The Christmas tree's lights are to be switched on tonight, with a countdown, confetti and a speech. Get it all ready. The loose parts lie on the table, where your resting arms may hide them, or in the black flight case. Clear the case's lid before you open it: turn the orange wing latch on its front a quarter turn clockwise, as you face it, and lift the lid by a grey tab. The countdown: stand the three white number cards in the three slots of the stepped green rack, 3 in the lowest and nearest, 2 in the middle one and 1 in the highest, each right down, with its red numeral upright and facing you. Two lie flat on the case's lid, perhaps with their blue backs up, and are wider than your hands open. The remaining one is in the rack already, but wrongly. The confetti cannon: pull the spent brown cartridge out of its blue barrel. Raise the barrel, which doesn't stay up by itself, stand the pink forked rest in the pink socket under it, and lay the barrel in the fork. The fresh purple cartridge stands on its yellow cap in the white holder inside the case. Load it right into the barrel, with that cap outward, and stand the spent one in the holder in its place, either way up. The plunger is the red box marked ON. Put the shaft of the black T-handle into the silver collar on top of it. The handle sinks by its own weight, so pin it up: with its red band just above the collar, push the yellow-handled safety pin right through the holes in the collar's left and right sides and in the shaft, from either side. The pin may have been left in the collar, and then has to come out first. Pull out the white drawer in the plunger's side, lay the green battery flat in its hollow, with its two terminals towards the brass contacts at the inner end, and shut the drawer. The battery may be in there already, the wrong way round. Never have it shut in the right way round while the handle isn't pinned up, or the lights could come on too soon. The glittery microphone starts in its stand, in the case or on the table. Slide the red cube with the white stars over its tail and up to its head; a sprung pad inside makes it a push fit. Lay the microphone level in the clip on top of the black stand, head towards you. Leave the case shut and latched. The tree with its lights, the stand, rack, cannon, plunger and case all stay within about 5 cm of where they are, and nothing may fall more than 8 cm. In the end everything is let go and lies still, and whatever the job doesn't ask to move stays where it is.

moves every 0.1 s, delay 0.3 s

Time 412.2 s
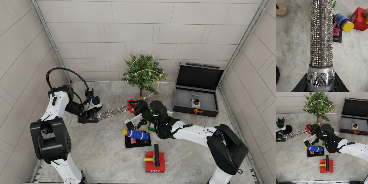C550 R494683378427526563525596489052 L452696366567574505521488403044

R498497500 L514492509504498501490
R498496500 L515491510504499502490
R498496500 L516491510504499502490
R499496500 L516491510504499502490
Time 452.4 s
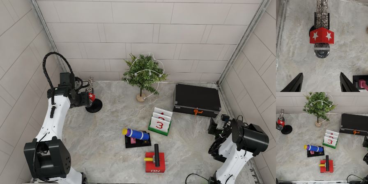C550 R614720379517522596402498518053 L429684383503587550599491510066

R474510507500506502490
R484508512501505502500
R496506510501505501500
R502508504499505501500
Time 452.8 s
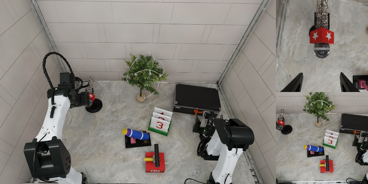C550 R594721382512522597401497513037 L429684383503587550599491510066

R503509499498504501500
R501509498498503501500
R500509498498502501500
R499509498
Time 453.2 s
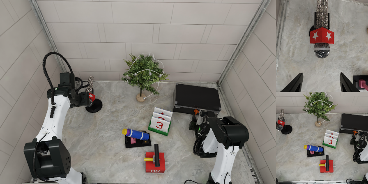C550 R594720385515520597401496516036 L429684383503587550599491510066

R500509499
R500506499
hold
R500498501
